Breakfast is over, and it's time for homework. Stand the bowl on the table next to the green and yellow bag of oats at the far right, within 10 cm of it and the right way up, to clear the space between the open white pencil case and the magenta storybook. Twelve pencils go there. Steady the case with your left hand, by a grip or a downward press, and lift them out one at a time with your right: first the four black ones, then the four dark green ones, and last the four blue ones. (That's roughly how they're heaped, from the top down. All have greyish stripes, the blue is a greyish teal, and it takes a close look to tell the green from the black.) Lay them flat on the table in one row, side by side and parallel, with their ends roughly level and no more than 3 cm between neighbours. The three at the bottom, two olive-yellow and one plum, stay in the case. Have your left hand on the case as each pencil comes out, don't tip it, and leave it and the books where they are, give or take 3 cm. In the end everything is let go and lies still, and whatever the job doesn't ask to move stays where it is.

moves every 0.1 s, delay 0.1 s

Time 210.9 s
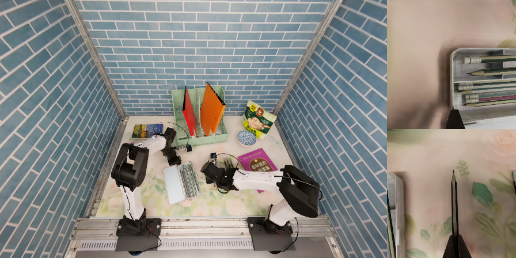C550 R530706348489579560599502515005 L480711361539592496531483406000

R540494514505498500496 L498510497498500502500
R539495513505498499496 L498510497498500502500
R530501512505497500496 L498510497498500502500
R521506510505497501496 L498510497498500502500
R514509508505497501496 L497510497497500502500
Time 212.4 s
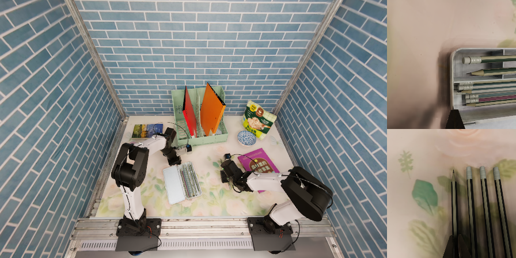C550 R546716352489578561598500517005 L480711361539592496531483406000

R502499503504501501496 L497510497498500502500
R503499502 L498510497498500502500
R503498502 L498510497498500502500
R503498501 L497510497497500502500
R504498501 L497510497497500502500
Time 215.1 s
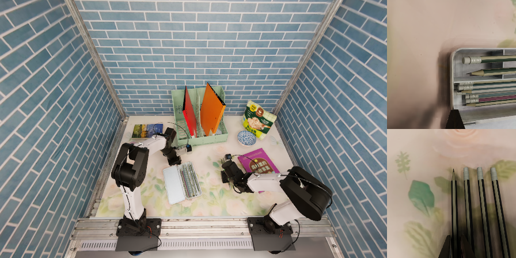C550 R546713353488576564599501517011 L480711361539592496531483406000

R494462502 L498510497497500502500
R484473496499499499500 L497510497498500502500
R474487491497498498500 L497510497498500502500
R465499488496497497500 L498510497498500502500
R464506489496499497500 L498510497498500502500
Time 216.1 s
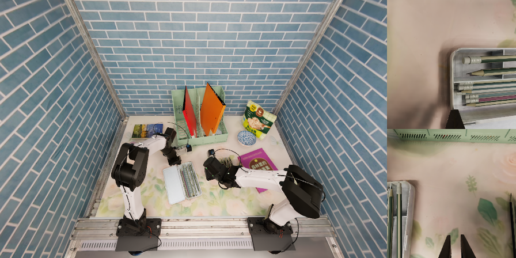C550 R521702351480576561596504527011 L480711361539592496531483406000

R462507496500500499500 L497510497498500502500
R470506496 L497510497498500502500
R476506498500501499500 L498510497498500502500
R481508498 L498510497498500502500
R479509498500501498500 L498510497498500502500
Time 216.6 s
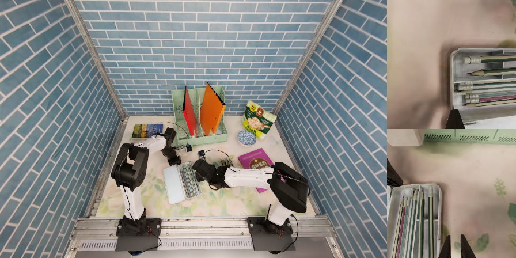C550 R506702349476576560595505531011 L480711361539592496531483406000

R481509497 L497510497498500502500
R486509498 L497510497498500502500
R492508500500502498500 L498510497498500502500
R495511500500502497500 L498510497498500502500
R497513499501502497500 L498510497498500502500
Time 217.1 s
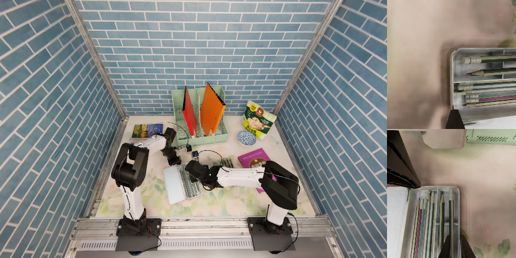C550 R501703348475576560594505533011 L480711361539592496531483406000

R496515498501502497500 L497510497498500502500
R495515498 L497510497498500502500
R494514499 L497510497498500502500
R493512500 L498510497498500502500
R494509501 L498510497498500502500
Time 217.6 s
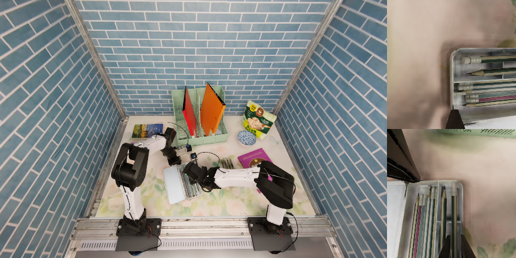C550 R500707347477578559594503533011 L480711361539592496531483406000

R496506502 L497510497498500502500
R497505503502502501500 L497510497498500502500
R497505503 L498510497498500502500
R498505503 L497510497498500502500
R499506502 L497510497498500502500
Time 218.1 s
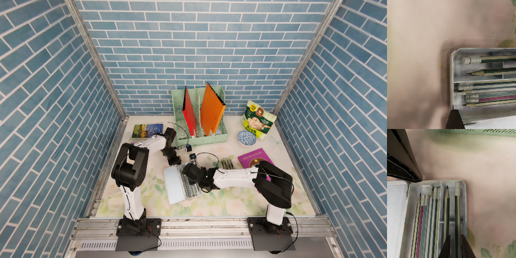C550 R499707347476577560594504533011 L480711361539592496531483406000

R499506502 L497510497498500502500
R500505501 L498510497498500502500
R500502500 L498510497498500502500
L497510497498500502500
L497510497498500502500
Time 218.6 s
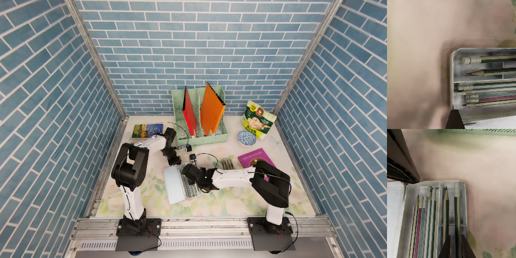C550 R499708347477576561595503531011 L480711361539592496531483406000

L497510497498500502500
L497510497498500502500
R501503499499500499500 L497510497498500502500
R501506499 L498510497498500502500
R501508499499500498500 L497510496497500502500
R502510499498500497500 L497510497498500502500
R502510499498500497500 L497510497498500502500
R501507499 L498510497498500502500
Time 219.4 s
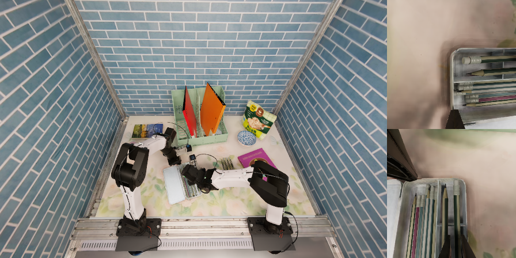C550 R499711347479577560595501531011 L480711361539592496531483406000

R500504499 L497510497498500502500
L497510497498500502500
L497510497498500502500
L497510497498500502500
L497510497498500502500
L498510497498500502500
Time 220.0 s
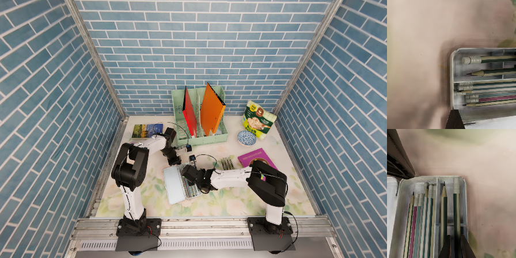C550 R499711347480578560595501531011 L480711361539592496531483406000

L497510496497500502500
L498510496498500502500
L498510497498500502500
L497510497498500502500
L497510497498500502500
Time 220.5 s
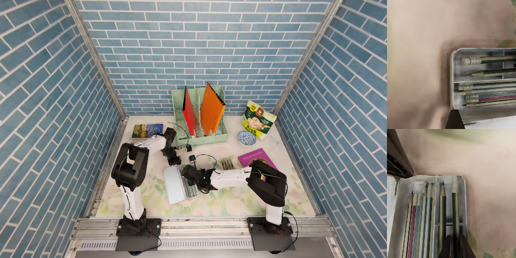C550 R500711347480578559595501531011 L480711361539592496531483406000

L497510496497500502500
R500500500500500500489 L497510497498500502500
R500500500500500500489 L498510497498500502500
R500500500500500500495 L497510497498500502500
R500500500500500500495 L497510497498500502500
